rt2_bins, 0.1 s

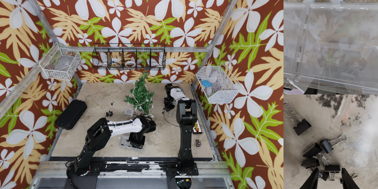R 444 -274 19, 0 1 -100, -100 -5 0, 39. L 133 -5 41, -22 23 -95, -23 -96 -17, 24. Camera -116 -51 891, 64 0 -77, 0 -100 0

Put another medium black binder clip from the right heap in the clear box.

0 128 128 128 128 128 128 144 128 128 128 128 128 128 222
